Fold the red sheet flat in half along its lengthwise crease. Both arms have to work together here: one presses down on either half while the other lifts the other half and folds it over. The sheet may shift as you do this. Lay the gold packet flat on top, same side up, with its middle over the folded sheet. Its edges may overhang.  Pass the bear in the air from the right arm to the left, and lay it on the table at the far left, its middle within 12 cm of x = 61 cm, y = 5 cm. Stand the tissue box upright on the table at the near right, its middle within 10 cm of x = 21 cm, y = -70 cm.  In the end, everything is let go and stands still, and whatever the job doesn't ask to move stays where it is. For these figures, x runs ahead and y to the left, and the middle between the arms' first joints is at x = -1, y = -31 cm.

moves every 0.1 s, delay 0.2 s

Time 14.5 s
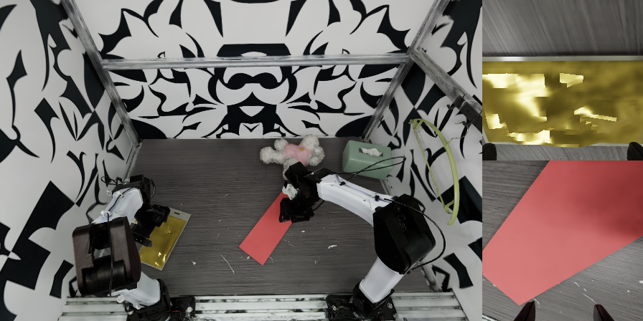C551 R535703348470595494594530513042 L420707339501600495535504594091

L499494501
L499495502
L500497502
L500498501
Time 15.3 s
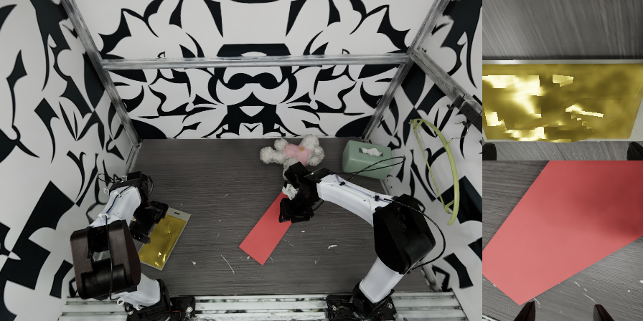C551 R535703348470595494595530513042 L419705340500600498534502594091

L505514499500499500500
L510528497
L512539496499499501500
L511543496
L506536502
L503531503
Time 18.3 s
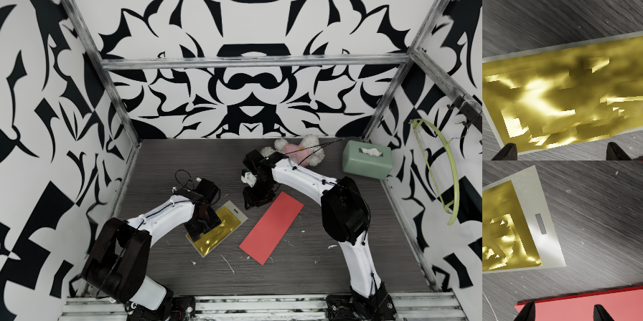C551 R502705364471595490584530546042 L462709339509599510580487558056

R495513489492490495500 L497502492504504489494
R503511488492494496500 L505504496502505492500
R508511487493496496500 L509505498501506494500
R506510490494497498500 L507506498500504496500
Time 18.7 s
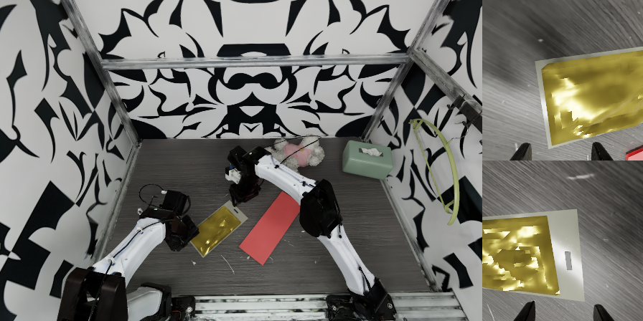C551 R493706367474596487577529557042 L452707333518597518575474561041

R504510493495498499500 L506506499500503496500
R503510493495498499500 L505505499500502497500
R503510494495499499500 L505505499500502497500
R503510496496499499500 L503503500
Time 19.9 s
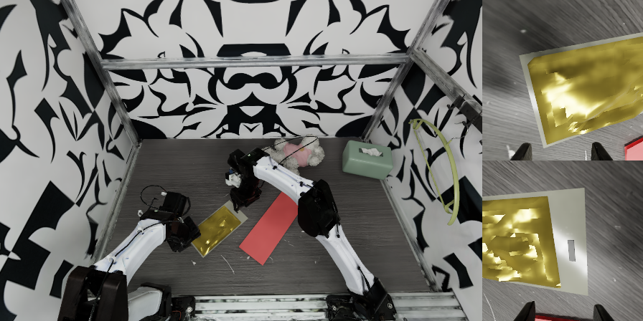C551 R494709364476595480576531558042 L454709333524596517576470558041

R495509504500494499500 L500510500500494501500
R489518509500488499500 L500519500500489501500
R488524510501488500500 L501524501500489501500
R494526503500491499500 L501522505501491501500
R502518495498495498500 L501515509503494501500
R499512498500497500500 L501511510504496501500
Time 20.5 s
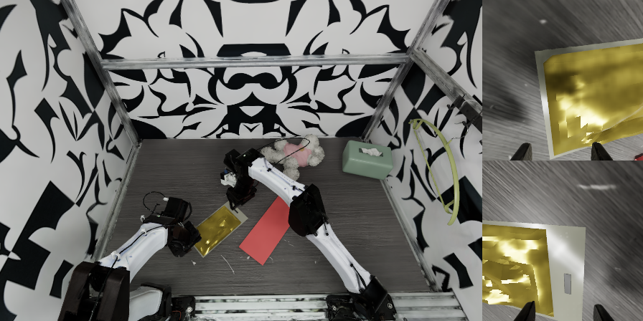C551 R491715368477595479571531564042 L454715331523596516572472563041

R497513499 L502507510504497501500
R495513500 L503505509503498501500
R493511499 L503503508
R493511497 L504504509
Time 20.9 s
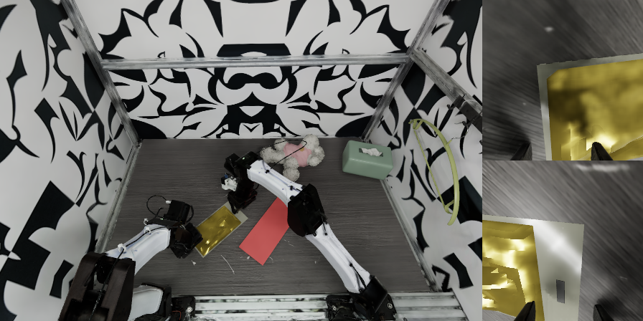C551 R492719366479595476570531565042 L454719332523596518570471565041

R492510495 L504504509
R490511494 L504504508
R489511493 L504504508
R488510492 L504505508
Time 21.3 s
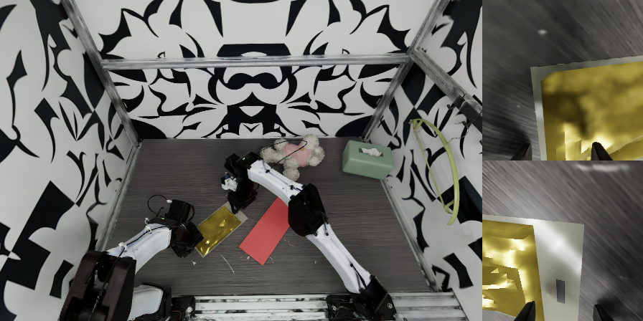C551 R492719366479595477569531565042 L455719333523596518570471566041

R487511491 L505505508
R500500500500500500500 L500500500500500500500
R500500500
hold
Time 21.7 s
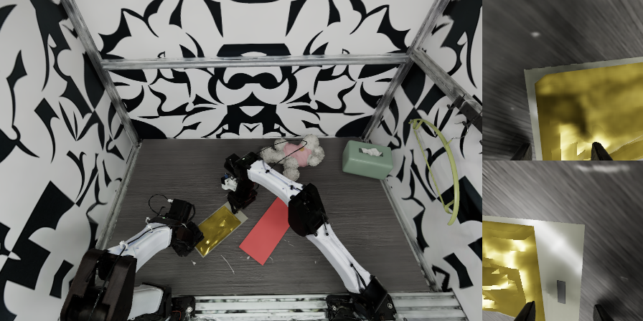C551 R491719366479595477570531565042 L455719333523596519570471566041

hold
R493506497 L501503501
R487511494501498501500 L503505504501500502500
R486511493 L504505504
R485511492 L504505506
R485509489 L505504507
R484508488 L506503507
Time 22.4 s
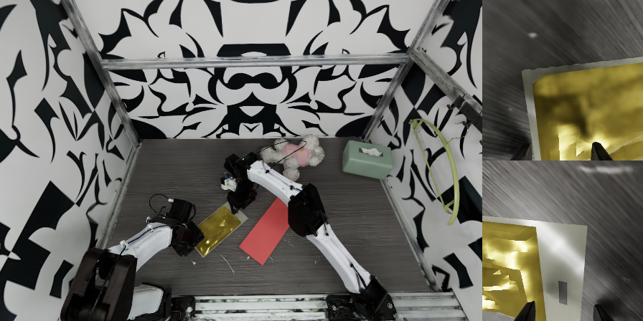C551 R491719366479595477570531565042 L455719334522596519570471565041

R486505488 L506502507
R487503489 L506501507
R487496489 L506497506
R487488489 L506493506
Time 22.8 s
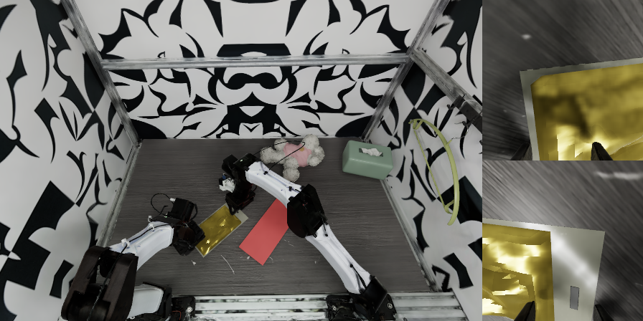C551 R490719365479595478569530566042 L456719334521596519570472566041

R489482487 L507487504
R491476484 L509481502
R495476482 L511476502
R497472484 L513473504504499499500
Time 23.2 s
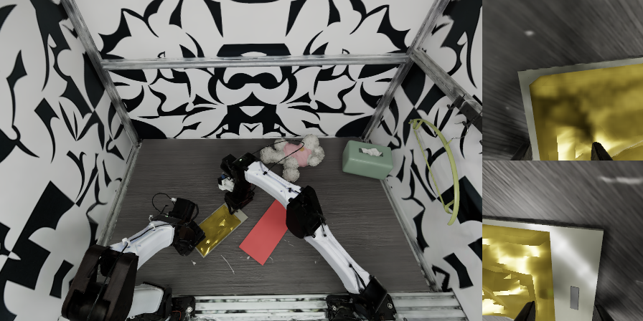C551 R489718365480596478569529566042 L456719333520597517571474566041

R496471488501500503500 L511476509505498498500
R491469494503500505500 L509481512506498498500
R488471496504500506500 L507485514506498498500
R489475496503500505500 L507487514506499498500
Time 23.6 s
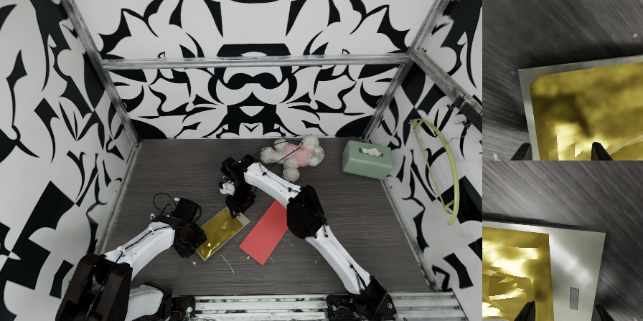C551 R491717361483595475570529565042 L457716330519597514571476566041

R489476496503500505500 L507486514506499498500
R488476496503500505500 L507486514506499498500
R489478497503500505500 L507487514506499498500
R490483496502499504500 L506490513506500497500
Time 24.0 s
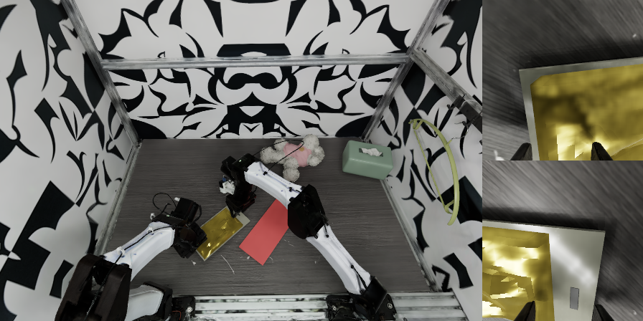C551 R491716361483595476570529565042 L457715330518597515571477567041

R491491494501499504500 L506493512505500497500
R491498493499499503500 L506494511505501497500
R492502493498499502500 L506494511505501497500
R493503494498499502500 L506495511505501497500
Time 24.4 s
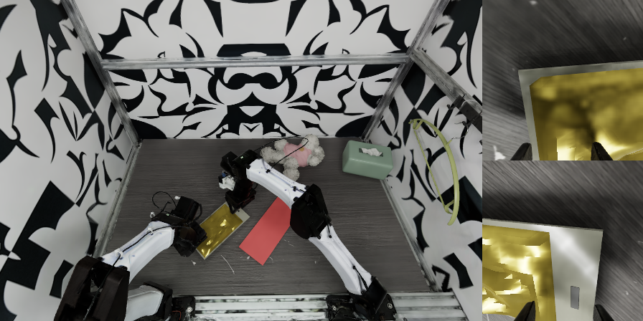C551 R490710362480596480570528566042 L457713331518597516570476567041

R493503494498499502500 L506495511505501497500
R493503494498499502500 L506495510504501497500
R494504494497499501500 L506495510504501497500
R495503493497499501500 L506495510504501497500
R494503493497499501500 L506495510504501497500
R495507492496499501500 L506496509504501497500
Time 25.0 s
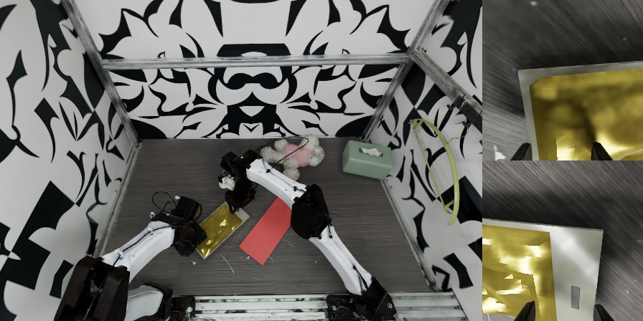C551 R490709363480596481570528566042 L457713331517597516570476567041

R495507492496499501500 L506496509504500497500
R495507492496498501500 L506496509504500497500
R495507492496498501500 L506496509504501497500
R495507492496499501500 L506496509504501497500
R495507492496499501500 L506496509504501497500
R495507492496499501500 L506496509504501497500
R495507492496498501500 L506496509504501497500
R495507492496499501500 L506496509504501497500
R495507492496499501500 L506496509504501497500
R506507491496502501500 L514493512504504497500
R517507491496505501500 L522490514504507497500
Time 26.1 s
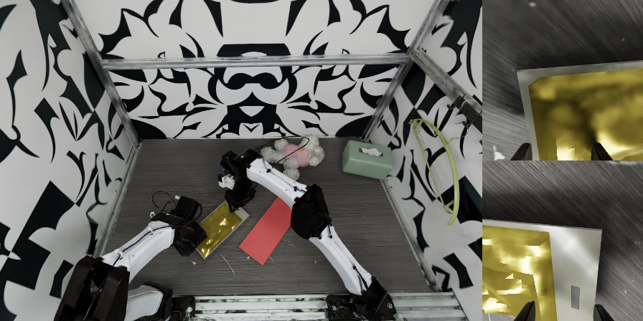C551 R490709363480596482570527566042 L457713331517597516570476567041

R533505490497509501500 L534490518504512497500
R538497498500513505500 L543492524505514496500
R544493502502516507500 L550494527505516495500
R546493505503518508500 L554496528505517495500
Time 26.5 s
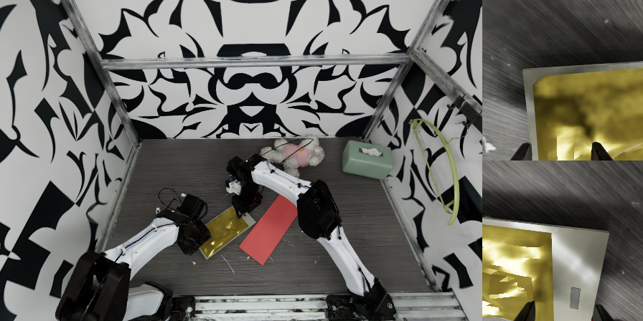C551 R499713358484596478575526560042 L462712331518598513575478562041

R549496505503519508500 L558497529505519495500
R552498505503520507500 L561498528505520495500
R551500505503520507500 L562499527504521494500
R550500506503520507500 L563500526503521494500
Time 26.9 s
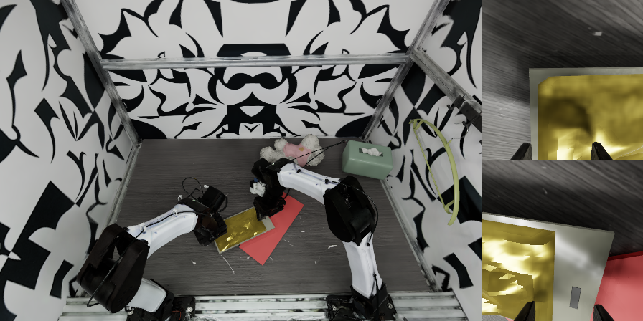C551 R519711355480596482585526545042 L477711337520598510585478548041

R546502507504519506500 L560502523503521494500
R542503507504517506500 L558504517501520494500
R533505508505514506500 L551507510500518494500
R527507510505512506500 L546510505498517495500
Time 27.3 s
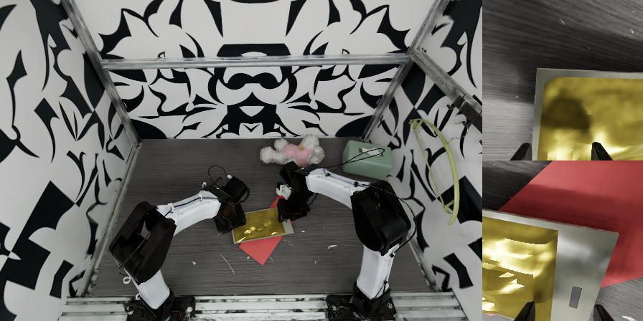C551 R538712352477596486593526526042 L492710346522597509592477531041

R514510512505508507500 L533516498497513495500
R504513515506504507500 L523520492496509495500
R498512516506502507500 L514522487495507495500
R498511517506501506500 L512523486495506495500
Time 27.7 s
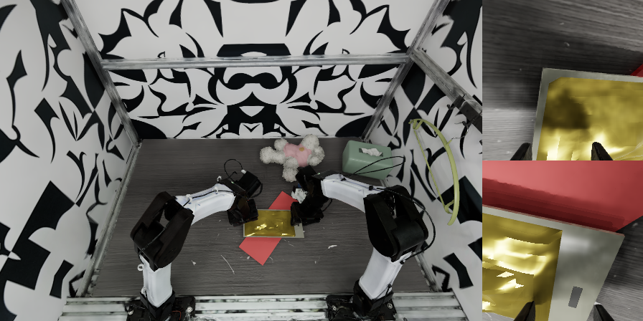C551 R548715350476596488596525515042 L502712351523597509595476519041

R501510517505501506500 L508524485495506495500
R504510517505501506500 L504525484495505496500
R509509518504501506500 L498522482494505496500
R514508516503501506500 L492519481493505497500
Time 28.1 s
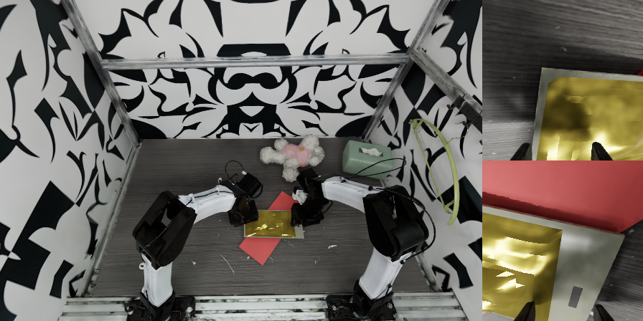C551 R548717350476596490595526515042 L502714352524596511595474517041

R518506514502501505500 L485515479492504498500
R522504512501500503500 L478511478492503500500
R524499509 L476503477492503502500
R525494507 L475496477492502504500
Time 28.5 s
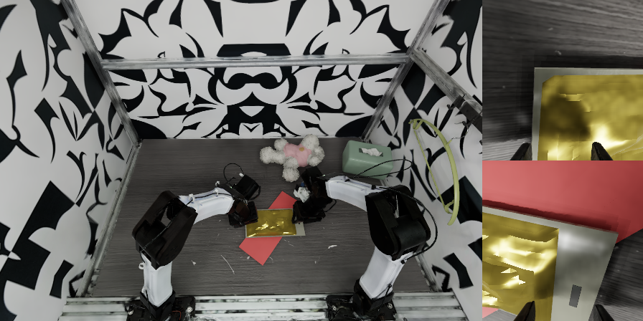C551 R549717353470595493594531516042 L503716352530595511594469515041

R523495507501502497500 L475501477492502506500
R522497506501502496500 L474509475490501508500
R522499506501503496500 L474516474489501509500
R522501506500503495500 L474519474488501509500
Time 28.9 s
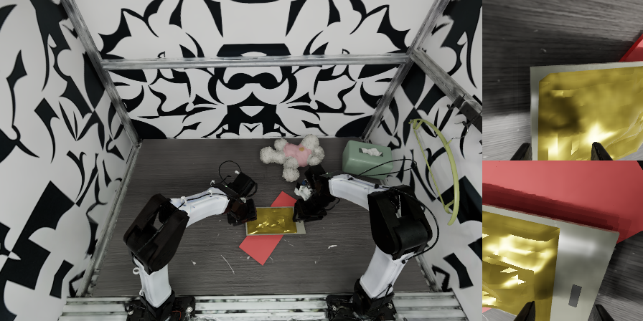C551 R550715354466594493592534518042 L503711353535593513592463512041

R522501506500503495500 L474519475489501509500
R521501507501503495500 L474519475489500510500
R520502506501503495500 L475518475489500510500
R516503503500502495500 L477515479491500509500
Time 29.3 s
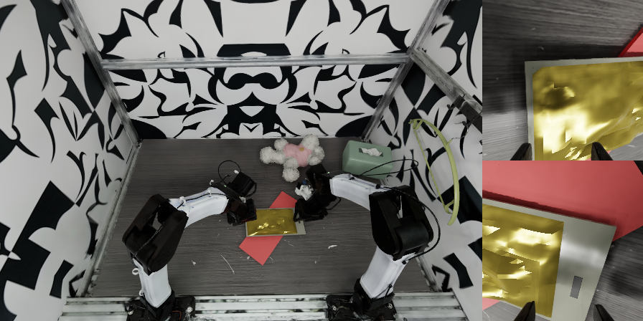C551 R551714354466594493592535518042 L503711352536592512592463511041

R511503501500501495500 L482510484493500508500
R507503500500500496500 L487506489495499506500
R504502500 L493503494497499504500
R502502501 L496501497
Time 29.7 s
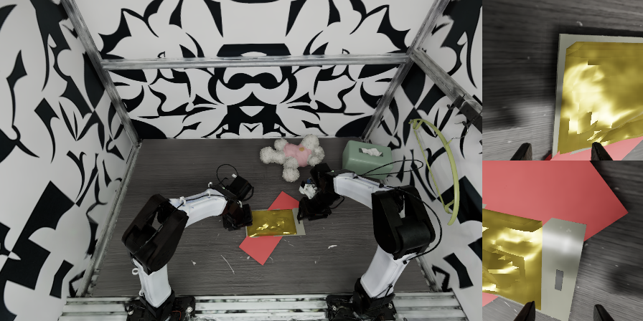C551 R554714355468595494593533516042 L499714347531595505594469513041

hold
hold
hold
L501500502
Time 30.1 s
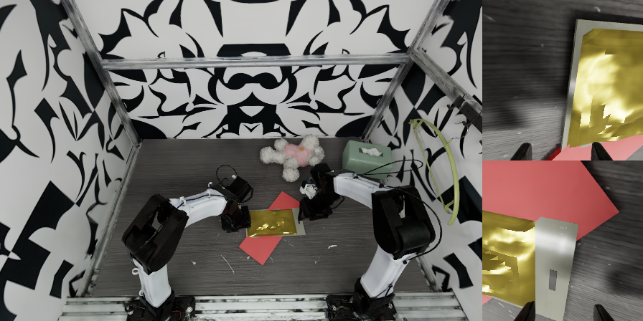C551 R555715355470595494594531517042 L497715346529596503595471514041

hold
hold
hold
hold
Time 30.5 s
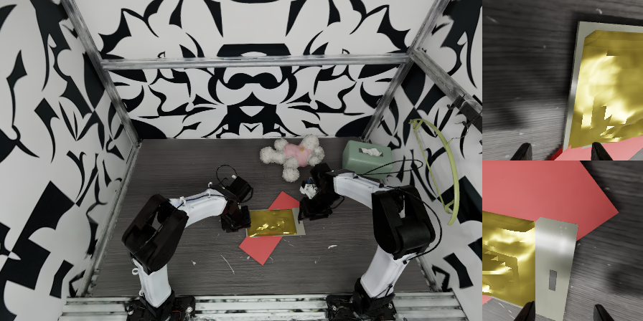C551 R555715356470595494594531517042 L497715346528596503595472514041

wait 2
R504487500 L496486501
R509473501 L490472500
R507466508505503498500 L486457507506505499505
R503464513509505497500 L484447514510509499505
R493470526518510493500 L488452523517516500511
R486476541525515490500 L491462528521521501508
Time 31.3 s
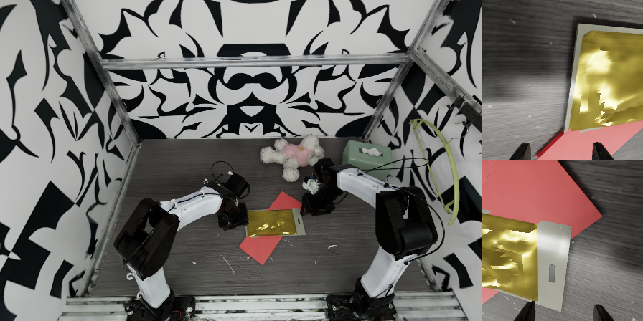C551 R557709358470595497594530516042 L494707347529595506594470514044

R481482557531519487518 L493472530524524503512
R481483572537522487518 L495474534526526503508
R487482583540525487527 L498469539529527501512
R490484587540526488517 L500464543531527500508
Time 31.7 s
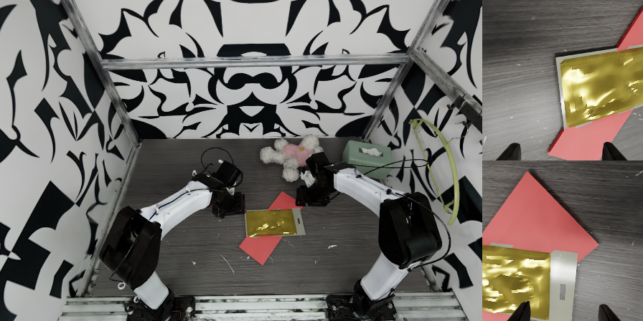C551 R552703367480596518598518511054 L491696354532593518595469492058

R493487579536524489520 L502461545533527499513
R495486570533521490511 L504459545533528498509
R497484555528517493511 L505459545533528498512
R497482544524514495505 L507457544533529498508
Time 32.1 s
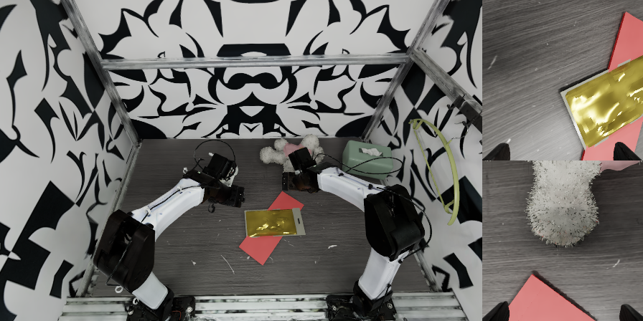C551 R548702388499587549600503496083 L488690364536587533590476464074

R498485529518510497500 L509458541532528497510
R498487519513507498500 L510460537530527497506
R498491512509505499500 L510467530525523497506
R498493509507503500500 L511473525521519497500
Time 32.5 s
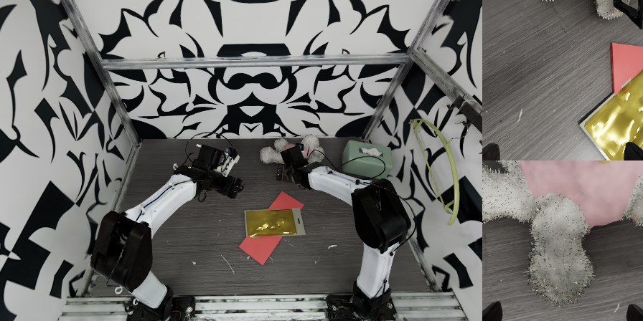C551 R548700399510577563599498486091 L487681375545577545580488441087

R497494508506503500500 L511481518515514498500
R496495507505502500500 L511488513510510498500
R496496505504502500500 L509491510507508498500
R497497504503501501500 L508493510505506497500
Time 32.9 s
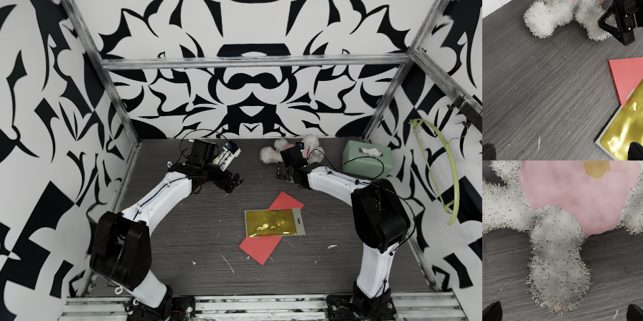C551 R548699401512574566599498484091 L487675380552569550571498429091

R499498502 L507494510504505497500
L507494510504504497500
L506495508503503498500
R501501499 L504497504502502499500
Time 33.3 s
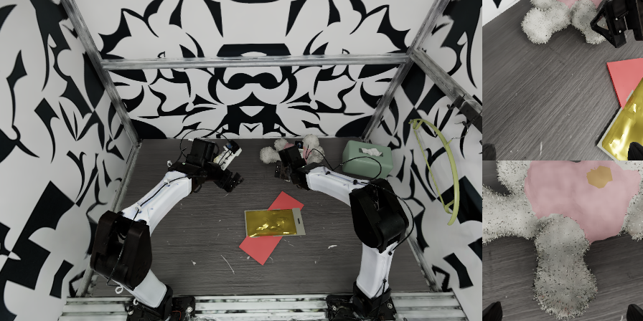C551 R547698402512572568599499483091 L488674381555567550568500427091

R501501499 L502498502
R501501499
R501502499
R501501499
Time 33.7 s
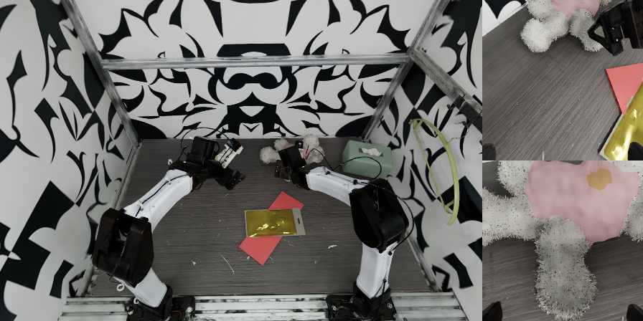C551 R547698402512572569599500483091 L490673382557565551566500425091

R501502499
R501501499
R502512509
R503522519
R503531528
R504533535
R503525534
